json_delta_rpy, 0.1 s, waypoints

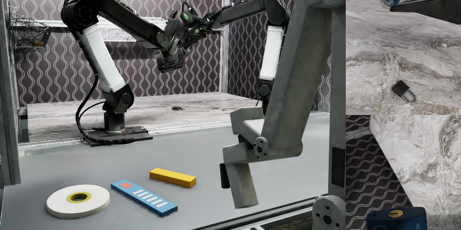R 318 -1 236, 49 67 -56, -50 -31 -81, 39. L 189 29 194, 83 -40 -39, -33 -91 24, 35. Camera -944 541 271, 89 -41 -21, -42 -91 0

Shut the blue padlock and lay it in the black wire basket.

{"right": {"position": {"x": -36.1, "y": 29.5, "z": -30.4}, "rotation": {"roll": -0.9, "pitch": 2.7, "yaw": 6.7}, "grip": 0.00}, "left": {"position": {"x": -4.3, "y": 34.2, "z": 22.4}, "rotation": {"roll": -10.1, "pitch": -2.3, "yaw": 7.3}, "grip": 0.38}}
